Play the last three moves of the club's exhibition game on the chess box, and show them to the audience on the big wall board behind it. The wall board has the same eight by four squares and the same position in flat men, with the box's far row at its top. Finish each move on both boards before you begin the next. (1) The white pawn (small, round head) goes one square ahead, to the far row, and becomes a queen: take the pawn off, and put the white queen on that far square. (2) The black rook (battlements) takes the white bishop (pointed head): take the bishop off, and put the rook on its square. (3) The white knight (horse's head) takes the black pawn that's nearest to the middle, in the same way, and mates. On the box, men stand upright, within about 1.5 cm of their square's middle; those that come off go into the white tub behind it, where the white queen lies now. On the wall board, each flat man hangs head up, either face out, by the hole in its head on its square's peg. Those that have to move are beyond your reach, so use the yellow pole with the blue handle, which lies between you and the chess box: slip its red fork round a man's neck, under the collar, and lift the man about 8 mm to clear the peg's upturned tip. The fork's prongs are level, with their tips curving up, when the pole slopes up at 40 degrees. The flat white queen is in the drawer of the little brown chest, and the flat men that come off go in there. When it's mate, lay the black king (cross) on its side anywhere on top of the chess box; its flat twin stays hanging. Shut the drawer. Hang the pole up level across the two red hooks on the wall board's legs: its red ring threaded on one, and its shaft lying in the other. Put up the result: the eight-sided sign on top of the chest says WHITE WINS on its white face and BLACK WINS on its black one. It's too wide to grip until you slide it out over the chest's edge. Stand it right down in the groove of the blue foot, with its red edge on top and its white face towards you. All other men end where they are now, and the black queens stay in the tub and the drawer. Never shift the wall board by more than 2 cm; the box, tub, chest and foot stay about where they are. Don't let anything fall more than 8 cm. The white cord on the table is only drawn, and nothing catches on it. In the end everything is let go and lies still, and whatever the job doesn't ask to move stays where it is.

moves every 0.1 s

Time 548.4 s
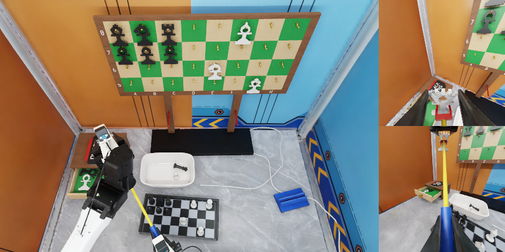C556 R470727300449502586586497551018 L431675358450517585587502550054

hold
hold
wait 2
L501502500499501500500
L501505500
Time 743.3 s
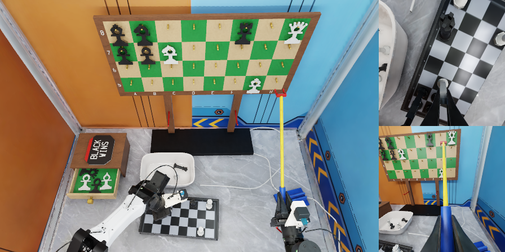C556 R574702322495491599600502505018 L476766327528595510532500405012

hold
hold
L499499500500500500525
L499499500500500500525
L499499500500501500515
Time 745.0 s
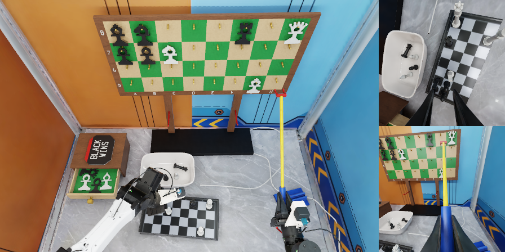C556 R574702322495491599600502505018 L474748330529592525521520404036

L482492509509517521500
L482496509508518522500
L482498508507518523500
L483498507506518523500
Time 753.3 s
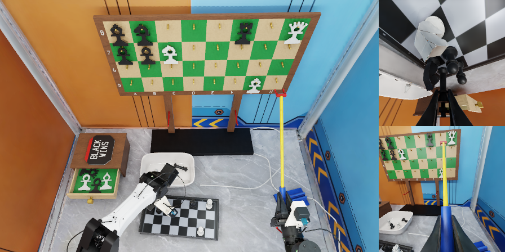C556 R574702322495491599600502505018 L457762339473594521439500421019

L500501499500500500507
hold
L500488499503500498500
L500475499506500496500
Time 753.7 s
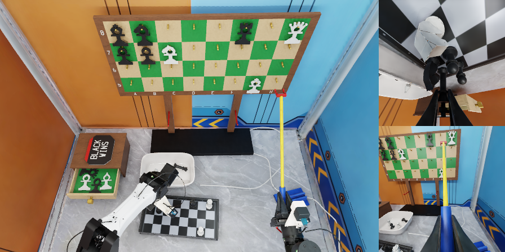C556 R574702322495491599600502505018 L457762339473594521439500421019

L500461499510500494500
L501448500514500492500
L507446500516497487500
L512451500515496483500
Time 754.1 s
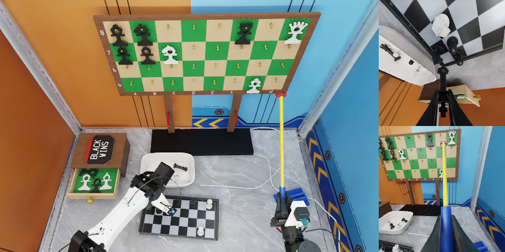C556 R574702322495491599600502505018 L458749339480593532439514422019

L517465498513492480500
L521475497511489478500
L523480496510487476500
L526480497510485474500
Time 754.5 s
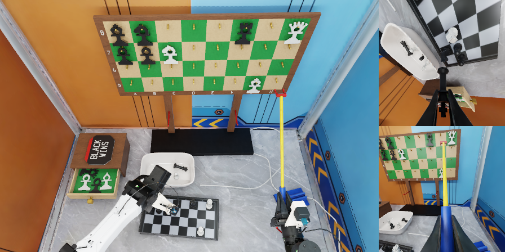C556 R574702322495491599600502505018 L462744336492592538449529419019

L526479498510485472500
L527478499510485471500
L528480499510485470500
L529481500509485470500
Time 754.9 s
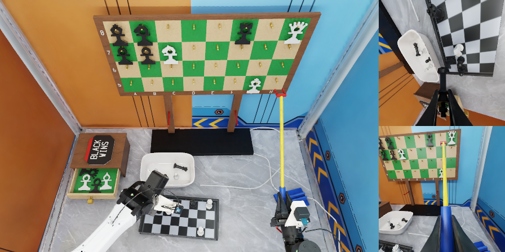C556 R574702322495491599600502505018 L467742332506591542468542415019

L530482500508486469500
L530482501508486468500
L531483501508487468500
L532482502508487467500
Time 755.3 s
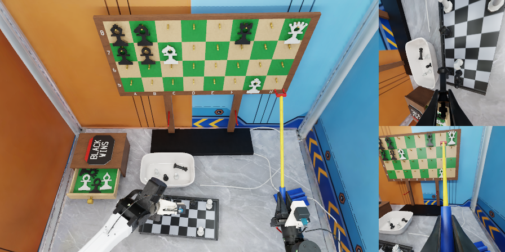C556 R574702322495491599600502505018 L472744329520587545489548413019

L533482503507488466500
L533482504506489465500
L534482504505490465500
L535481503505490465500
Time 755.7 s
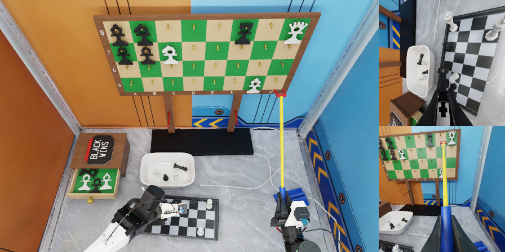C556 R574702322495491599600502505018 L478747326535581548510547412019

L536481503505491464500
L535480503504492464500
L535480504504493463500
L536480504503494463500
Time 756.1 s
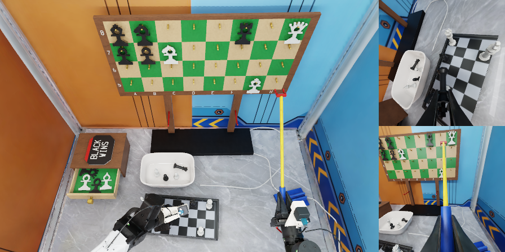C556 R574702322495491599600502505018 L484752323549572548529539413019

L536483503502495463500
L537485502502496463500
L537488503501497463500
L537492502500498463500
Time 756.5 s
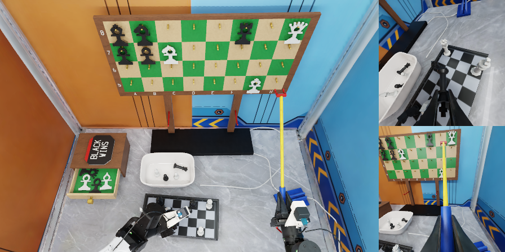C556 R574702322495491599600502505018 L491758320563561547542524412019

L536493502499499464500
L536490502500499463500
L531490504501499469500
L525489505502500476500
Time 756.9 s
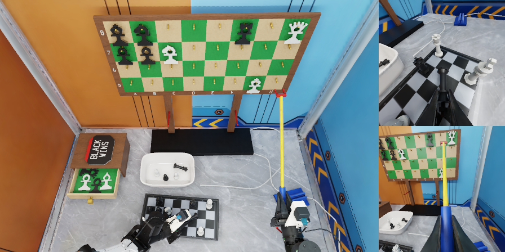C556 R574702322495491599600502505018 L497769317574552544548506412019

L519483507504500481500
L514485507503500487500
L511490505502500491500
L509494504502501493500
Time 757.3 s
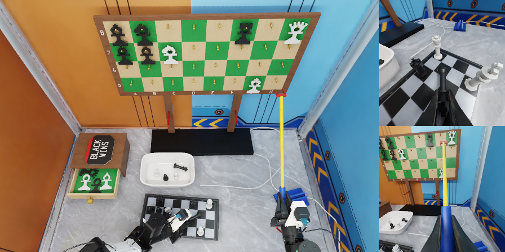C556 R574702322495491599600502505018 L499770318577547544549501413019

L508494503502501495500
L506497502501501496500
L504500501
L504503501499501498500
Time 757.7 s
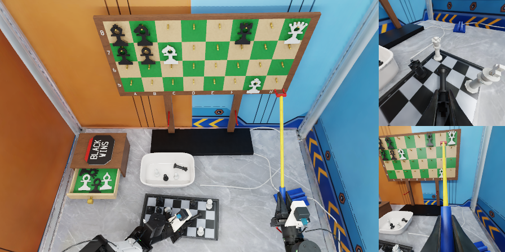C556 R574702322495491599600502505018 L500770319578545544549502413019

L503505500
L500507500497499500500
L498509500497498502500
L498509500497498502500
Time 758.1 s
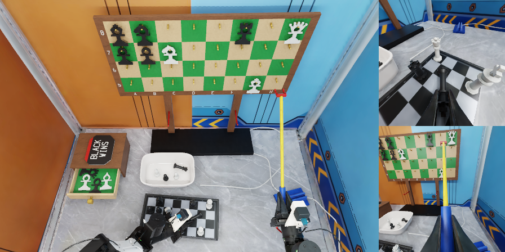C556 R574702322495491599600502505018 L500770319578544544548501413019

L498509500497498502500
L498508500497498502500
L498508500497498502500
L498508499497499502500
L498508499497499502500
L498508500497499502500
L498508500497498502500
L498509500497498502500
L498508500497498502500
L498508500497499502500
L498508500497499502500
L498508500497499502500
R494500506501498497490 L498508500497498502527
R489501512503496493490 L498508500497498502527
R483504521504493487490 L496493500498498501516
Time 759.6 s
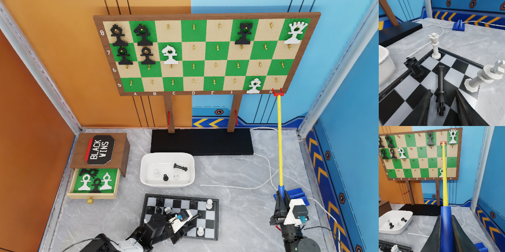C556 R573703325494491599600500506018 L500772318578546543548500412045

R477506527506491482490 L491482500498497501500
R473500529509489478490 L485469498498497501500
R471493529512488476490 L482457498500496499500
R478485518513491481490 L487462502502497497500
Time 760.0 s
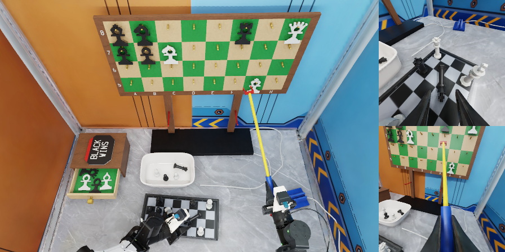C556 R567710336482496598597483517018 L496765316575549543550500413045

R480480514514492483490 L478471505502493498500
R480474513516492484490 L470480506501490499500
R478479517514491483490 L460477508502486498500
R477488520512491483490 L458471510504485496500
